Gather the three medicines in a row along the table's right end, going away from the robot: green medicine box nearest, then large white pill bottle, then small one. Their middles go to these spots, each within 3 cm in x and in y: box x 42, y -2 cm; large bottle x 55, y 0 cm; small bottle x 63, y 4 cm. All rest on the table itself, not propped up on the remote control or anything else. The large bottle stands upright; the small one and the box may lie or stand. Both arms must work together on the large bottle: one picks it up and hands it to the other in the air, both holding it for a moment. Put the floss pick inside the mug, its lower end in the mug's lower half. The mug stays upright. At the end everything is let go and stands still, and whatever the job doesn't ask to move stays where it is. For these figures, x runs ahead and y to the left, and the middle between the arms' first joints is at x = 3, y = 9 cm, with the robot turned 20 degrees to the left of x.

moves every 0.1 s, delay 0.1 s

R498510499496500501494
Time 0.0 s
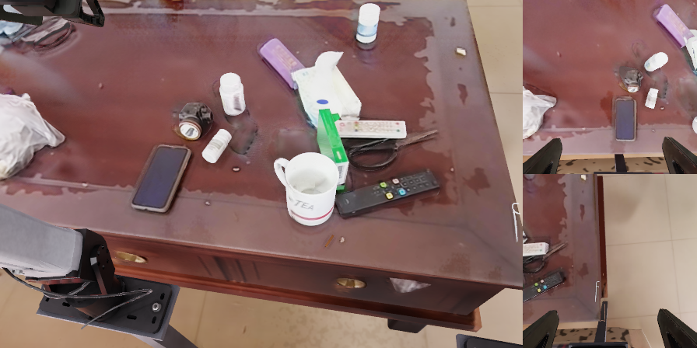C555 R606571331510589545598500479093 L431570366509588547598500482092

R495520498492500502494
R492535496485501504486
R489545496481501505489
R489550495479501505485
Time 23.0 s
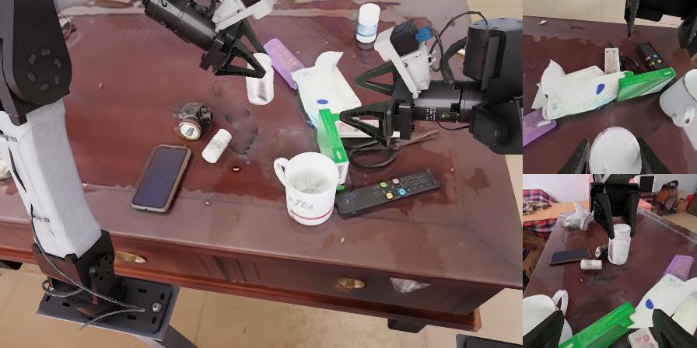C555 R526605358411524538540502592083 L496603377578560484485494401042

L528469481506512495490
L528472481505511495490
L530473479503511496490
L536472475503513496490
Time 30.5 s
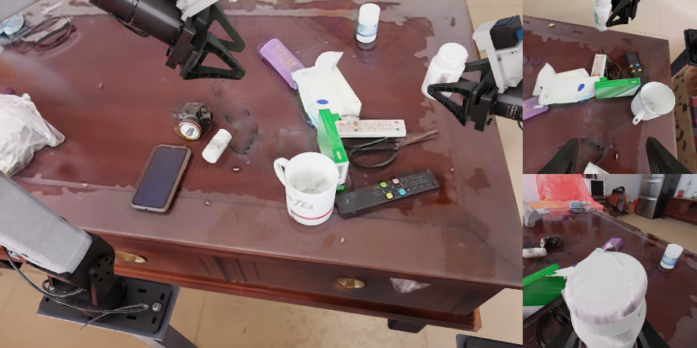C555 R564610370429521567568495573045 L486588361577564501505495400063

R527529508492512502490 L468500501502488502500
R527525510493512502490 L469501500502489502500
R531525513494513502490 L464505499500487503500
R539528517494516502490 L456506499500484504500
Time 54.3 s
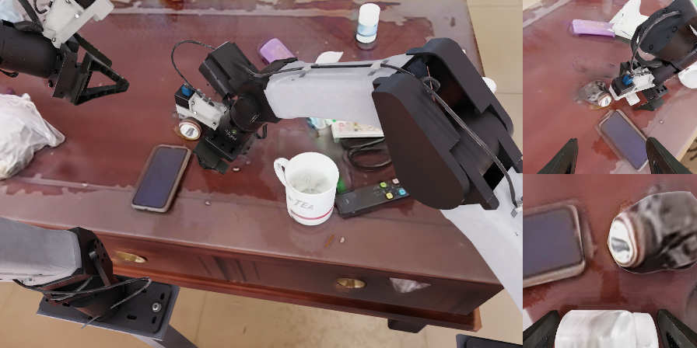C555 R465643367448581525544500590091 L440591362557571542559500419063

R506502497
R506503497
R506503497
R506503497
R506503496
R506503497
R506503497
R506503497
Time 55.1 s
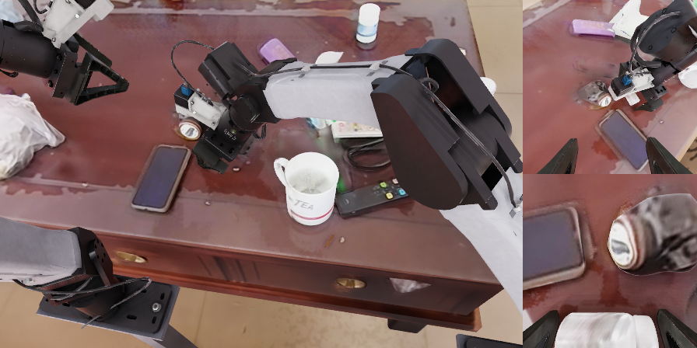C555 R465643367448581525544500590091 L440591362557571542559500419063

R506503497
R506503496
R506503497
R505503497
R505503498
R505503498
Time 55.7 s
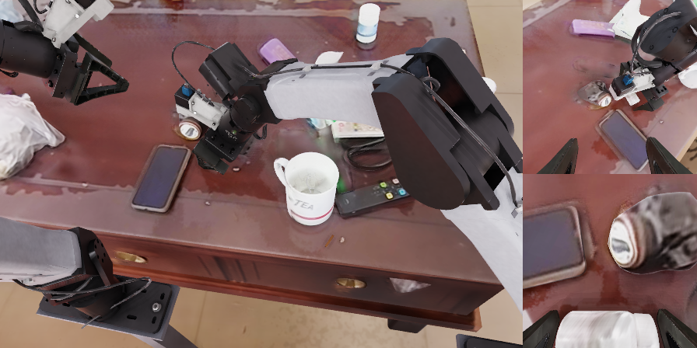C555 R465643367448581526544500590091 L440591362557571542559500419063

R505503498
R505503498
R505503498
R504503498
R503503499
R503503499
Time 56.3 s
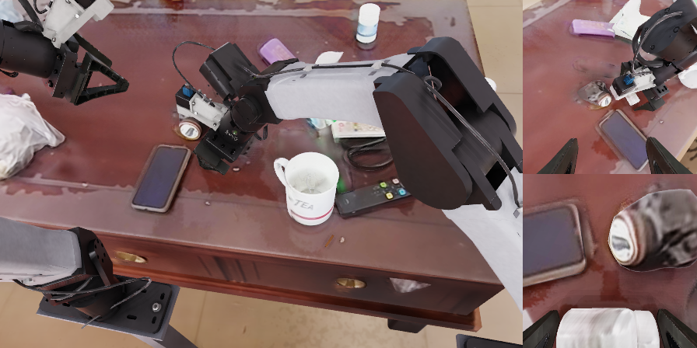C555 R466643367448582525544500590091 L440591362557571542559500419063

R502502499
R502502499
R502502499
R502502499
R502502499
R501502499
R502502499
R501502499
R501502499
R501502500
R501502500499500499462
R501502500499500499462
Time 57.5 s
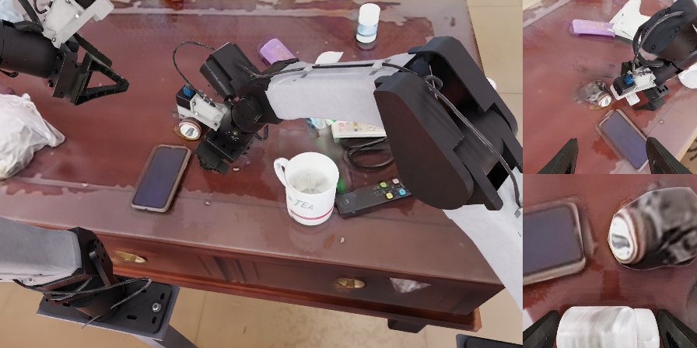C555 R466643366449582525545500590081 L440591362557571542559500419063

R500502500500500500483
R499502500500500500487
R500502500500500500487
R500502500500500500487
R502489500501500501490
R505476500502499502490
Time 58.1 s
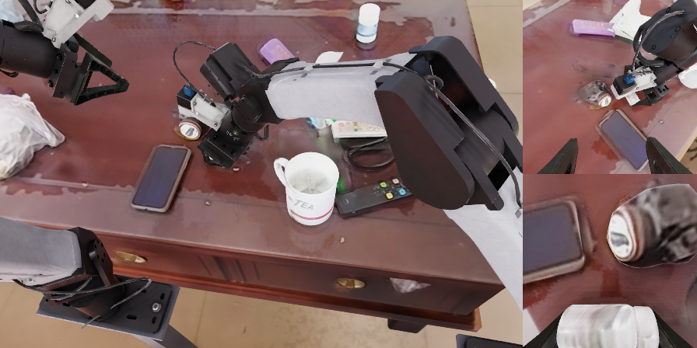C555 R467643366449582525545500589068 L440591362557571542559500419063

R518458496502500502490
R528440495503501503490
R537429504503505504490
R545425519504510505490
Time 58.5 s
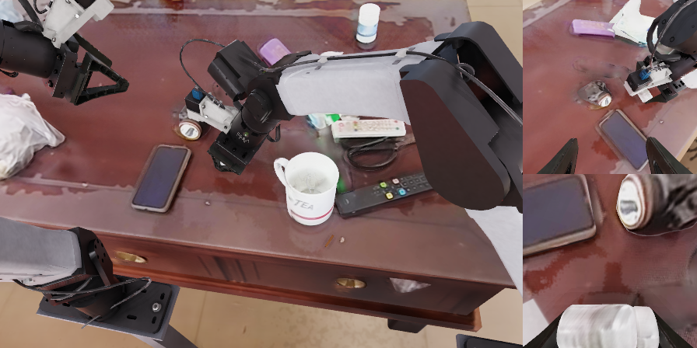C555 R476635360454586522546503589068 L440591362557571542559500419063

R546440527503512504490
R543457525502512503490
R538469522501511502490
R525475516502507502490
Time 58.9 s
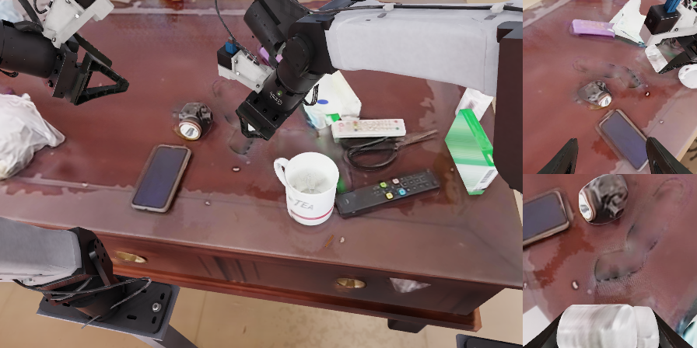C555 R492623365458587526558504582068 L440591362557571542559500419063

R526473518503508502490
R531472519503509502490
R538471522503511502490
R530472520504509503490
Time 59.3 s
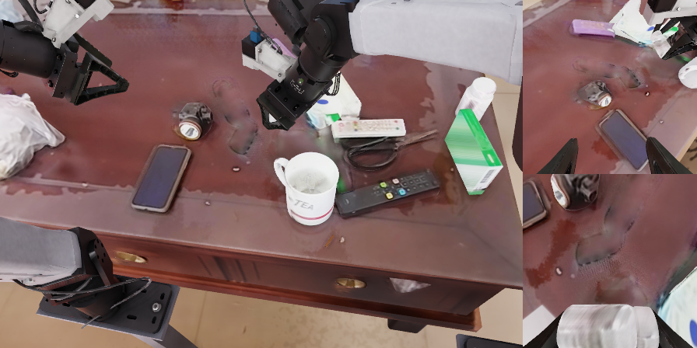C555 R500622368462588527564505577068 L440591362557571542559500419063

R530474520504509502490
R532477519503509502490
R539477521502511502490
R531477520504509502490
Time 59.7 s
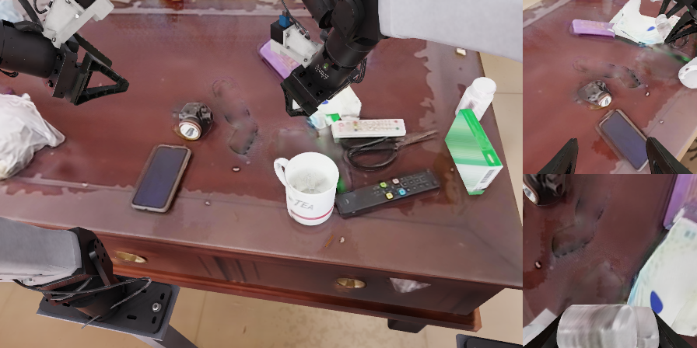C555 R513620373467590528573505568068 L440591362557571542559500419063

R531477520504509502490
R533478520504509501490
R538478521503511501490
R531477521505509502490
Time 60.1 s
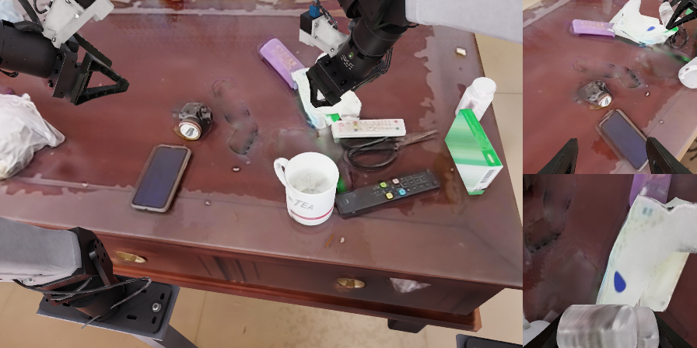C555 R525620376472592528580506560068 L440591362557571542559500419063

R530475523506509502490
R532474523506509502490
R538474526505511501490
R530473526507509501490
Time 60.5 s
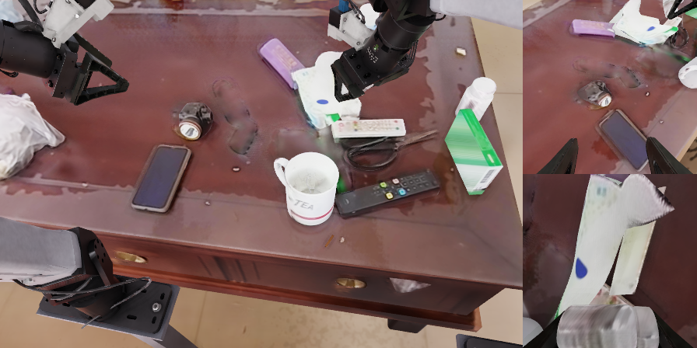C555 R534621378476593527585506552068 L440591362557571542559500419063

R530473529507509501490
R532477528506509501490
R538480530505511501490
R532486527505509500490
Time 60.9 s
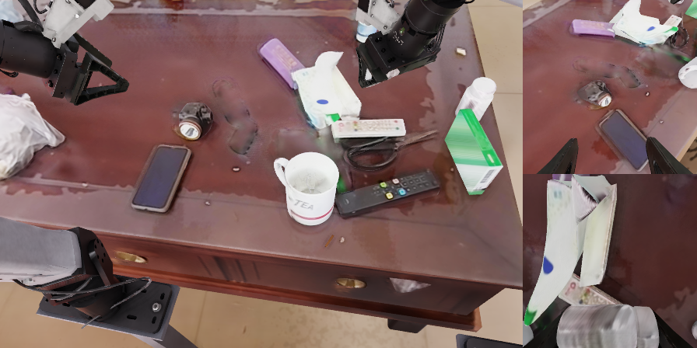C555 R547617383481593530591505541068 L440591362557571542559500419063

R532492526503509499490
R534496526502509499490
R539496529502511499490
R533495526503509499490
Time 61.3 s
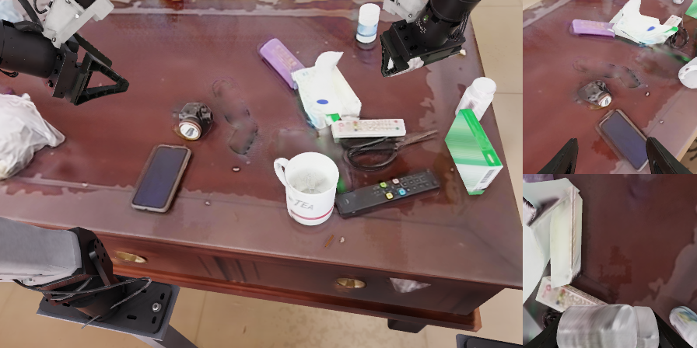C555 R556617386485594530594505533068 L440591362557571542559500419063

R533496526504509499490
R535497527503509499490
R541500528503511499490
R534499525503509499490
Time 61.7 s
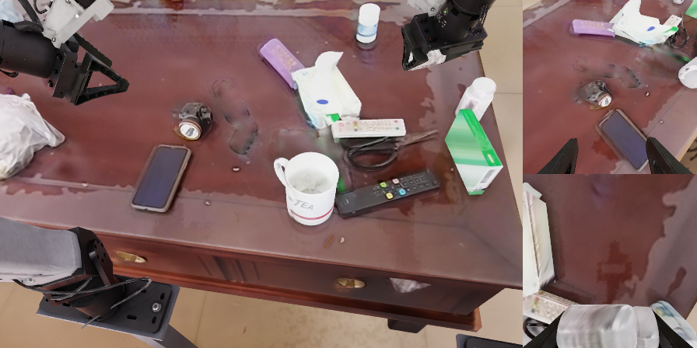C555 R567618390489595529597504523068 L440591362557571542559500419063

R534503523503509499490
R534505525503509499490
R539509526503510498490
R533507522503508499490
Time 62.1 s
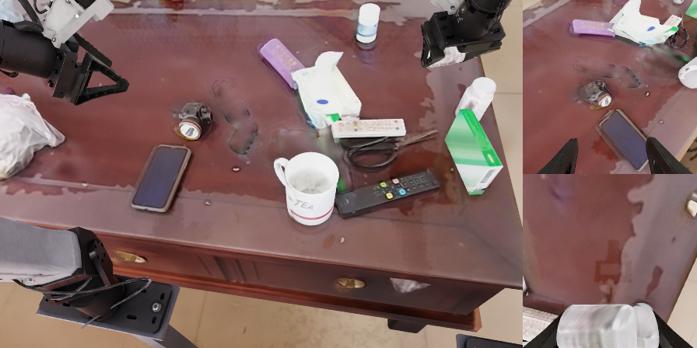C555 R578623395494596528599502512068 L440591362557571542559500419063

R532511521502508498490
R532513523502508498490
R535517524502509498490
R531526519500507499490
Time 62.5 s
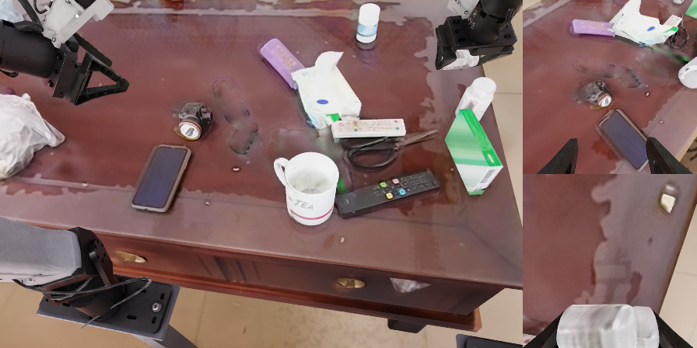C555 R587629398498597526600501503068 L440591362557571542559500419063

R523528516499505499490
R515523515500503499490
R509519514
R508513514504501500490
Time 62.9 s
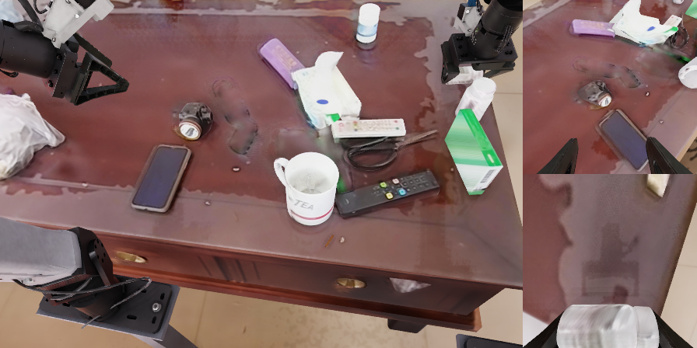C555 R592639399500598520600501499068 L440591362557571542559500419063

R507512513504501500490
R506513507
R506516505
R506517505
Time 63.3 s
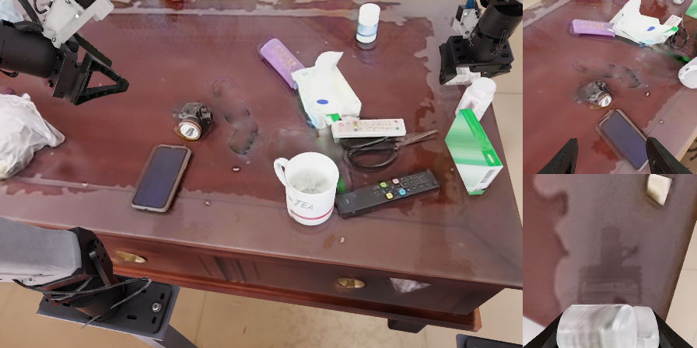C555 R592641401500597523600500499068 L440591362557571542559500419063

R506517506
R506513506
R506506506
R506501505
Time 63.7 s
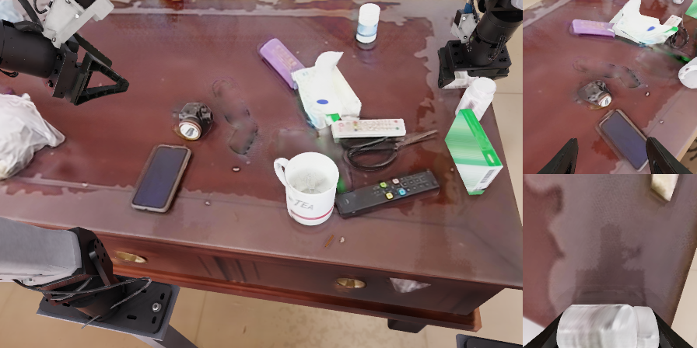C555 R592643401500597523600500499068 L440591362557571542559500419063

R506501506
R506501506
R506501507
R506501507
R506502507
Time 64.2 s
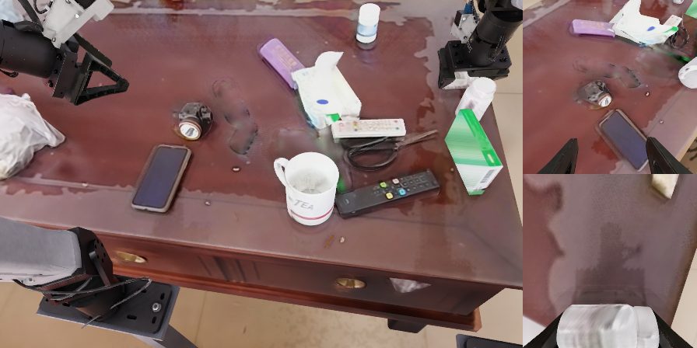C555 R592643400500598522600500499068 L440591362557571542559500419063

R506501507
R507501507
R506501507
R506502507
R507501507
R506501507
R506501507
R506501507
R506501507502500500519
R506501507502500500519
R506501507502500500513
R506501507
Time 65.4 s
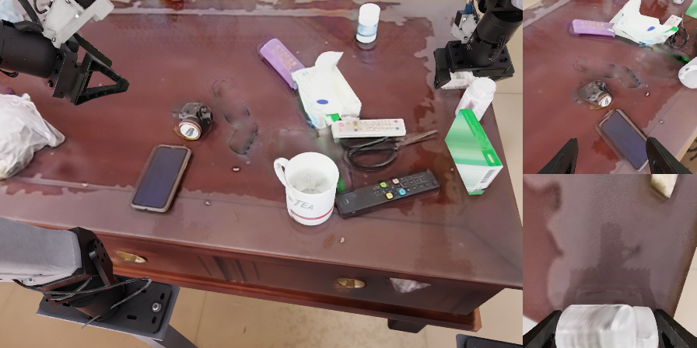C555 R592643400500598522600500498085 L440591362557571542559500419063

R506501507
R505500507
R503486506504500499500
R501473504505500499500
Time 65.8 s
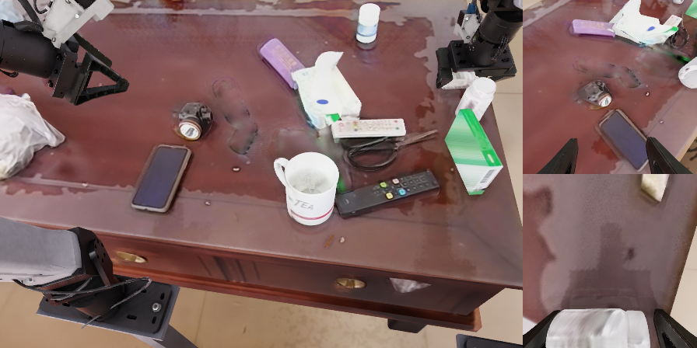C555 R594643401500597523600500497085 L440591362557571542559500419063

R500451504509499499500
R499429504512499499500
R499409500515500498500
R499397499518500498500
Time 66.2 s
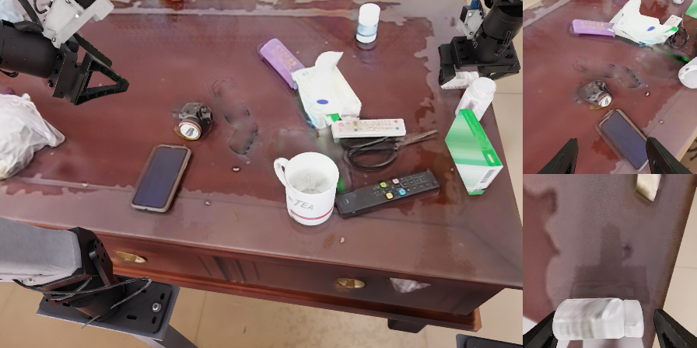C555 R594635400501597525600500497085 L440591362557571542559500419063

R498397492518501498500
R496405485516501499500
R494422469514503499500
R492437454513504499500
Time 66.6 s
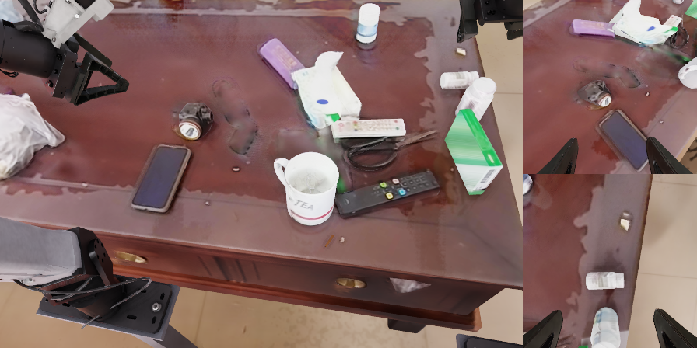C555 R593611398502592538600499497085 L440591362557571542559500419063

R489453442512505500500
R488461437512506500500
R490465445510505500500
R490466456509504500500
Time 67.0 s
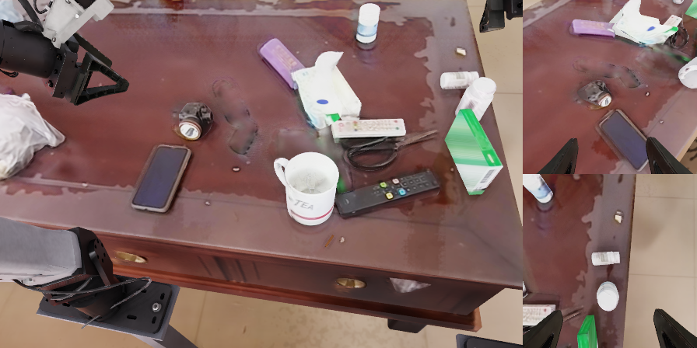C555 R592597381505587549600499492085 L440591362557571542559500419063

R491476475507502500500
R492488485504501500500
R493496492
R493498492
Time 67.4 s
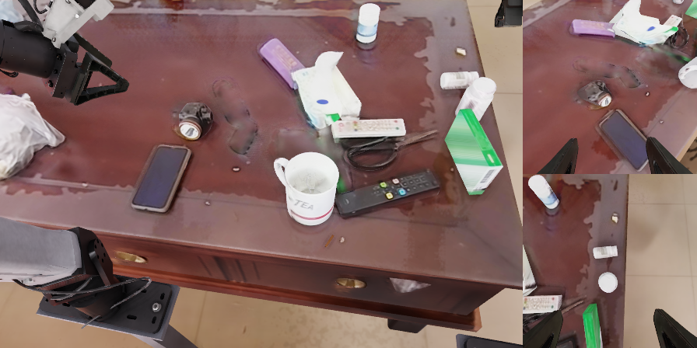C555 R592591375506584554599500489085 L440591362557571542559500419063

R492496493
R492496493
R493495493
R493495493
R493495493
R493495493
R493495493
R493495493
R495494495
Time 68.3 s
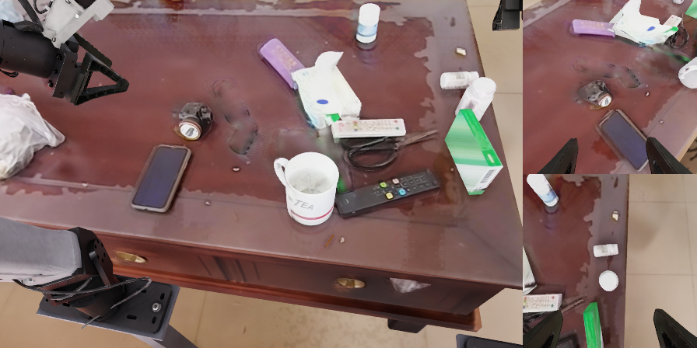C555 R591591374506584554599500489085 L440591362557571542559500419063

R497494497
R499497498
hold
hold
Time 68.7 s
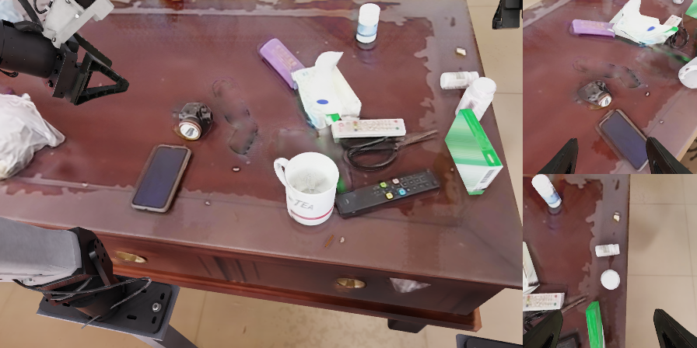C555 R590590373506583555599500489085 L440591362557571542559500419063

hold
hold
hold
hold
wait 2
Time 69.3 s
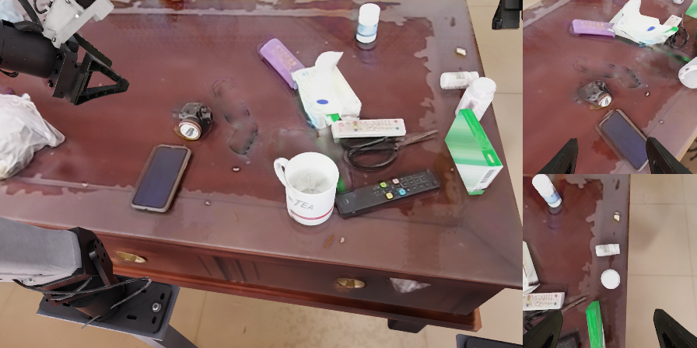C555 R590590373506583555599500489085 L440591362557571542559500419063

hold
hold
hold
hold
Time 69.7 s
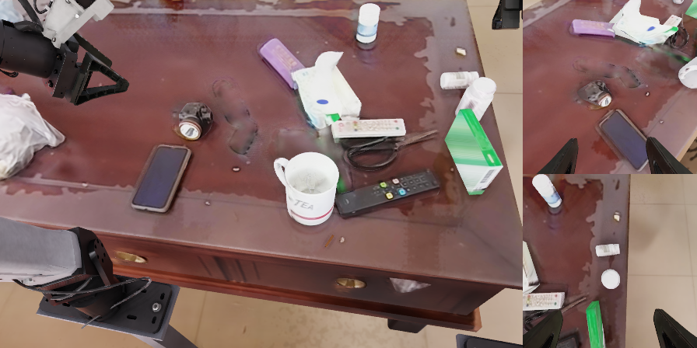C555 R590590373506583555599500489085 L440591362557571542559500419063

hold
hold
hold
hold
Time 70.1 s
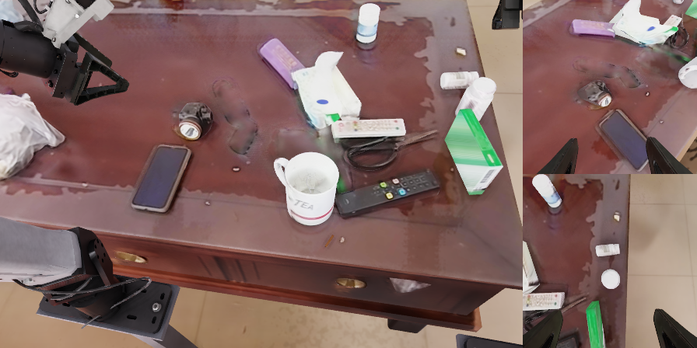C555 R590590373506583555599500489085 L440591362557571542559500419063

hold
hold
hold
hold
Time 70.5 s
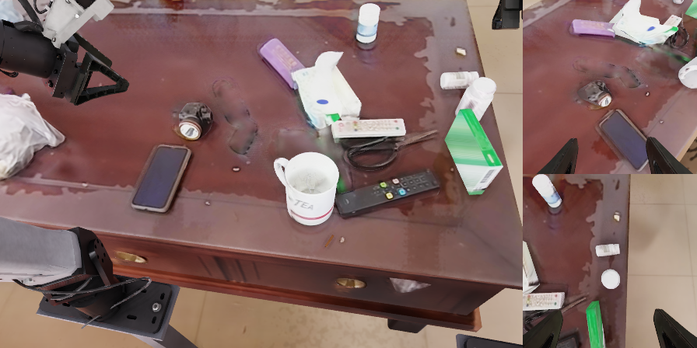C555 R590590373506583555599500489085 L440591362557571542559500419063

done
